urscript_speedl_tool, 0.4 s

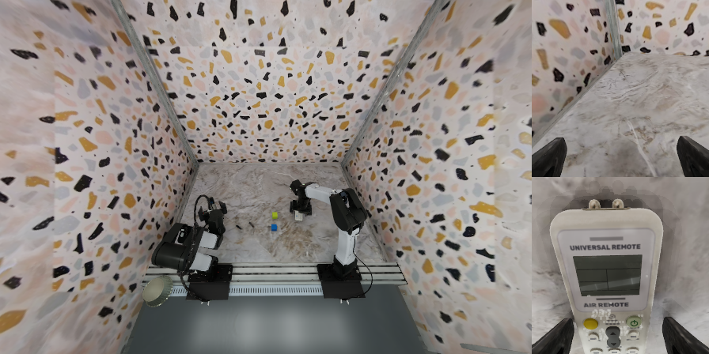R 204 861 453, 1 100 -2, 98 -1 -18, 77. L -306 760 449, -47 21 86, 88 13 45, 94. Camera 877, 0 75 66, 100 0 0

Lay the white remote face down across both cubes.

speedl(in_tool([0.001, -0.001, 0.000, 0.00, 0.01, 0.00]), a=5) # right
rq_move(153) # right
speedl(in_tool([0.000, 0.000, 0.000, 0.00, 0.00, 0.00]), a=5) # left
rq_move(0) # left
